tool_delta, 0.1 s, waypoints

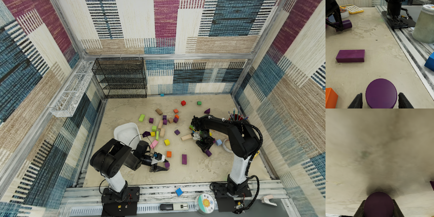R 274 869 357, 20 93 -30, 83 0 56, 30. L 14 850 255, 94 30 -16, -16 -3 -99, 43. Camera 889, -1 78 63, 100 1 0

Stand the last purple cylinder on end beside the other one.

R486499467500500500470 L530499483499503504501
